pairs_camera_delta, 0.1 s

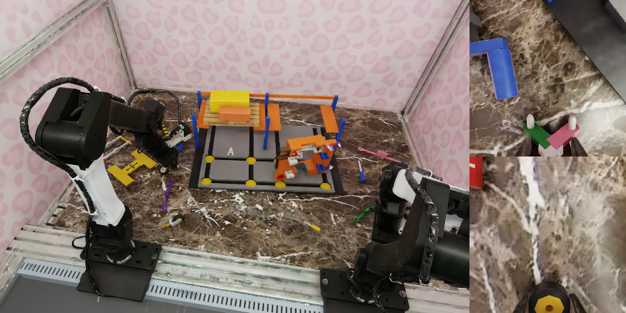R 400 232 771, 22 73 64, -42 67 -62, 31. L -212 19 957, 21 47 86, 73 51 -45, 32. Camera 746, 0 -67 -74

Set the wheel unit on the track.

R: position x=-3 y=-38 z=-15 rotation rx=+1.8 ry=-2.6 rz=-3.6 grip=-31 | L: position x=+0 y=+3 z=+0 rotation rx=-0.5 ry=+0.0 rz=+0.0 grip=-32
